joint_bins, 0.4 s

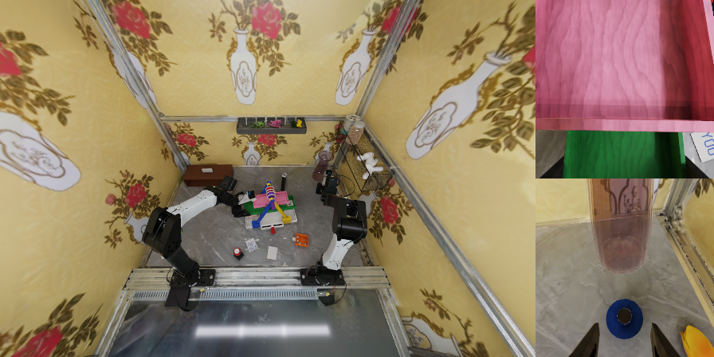R joints -11 106 56 14 0 0, 482 -400 97, 80 -16 -58, -20 -98 0, 44. L joints -26 97 69 -38 31 48, 306 60 130, 9 -61 -79, -99 -16 1, 78. Camera -134 -53 893, 65 0 -76, 0 -100 -1

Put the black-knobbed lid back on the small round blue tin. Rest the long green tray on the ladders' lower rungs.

128 128 127 128 128 127 120 128 130 123 136 128 130 101
